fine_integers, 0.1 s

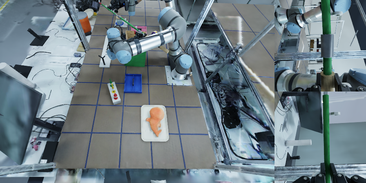R 705 -72 418, 72 69 -4, 5 1 100, 9. L 386 326 428, -74 -67 -1, -2 0 100, 24. Camera 455 1131 1014, -2 -48 -87, -100 -1 3
70537,-7201,41802,7862,17862,17342,863,38585,32625,42795,14769,-6691,-6416,2401

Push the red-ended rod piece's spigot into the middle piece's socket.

70155,-6796,41902,7846,17856,17361,0,38586,32637,42784,14762,-6685,-6419,0
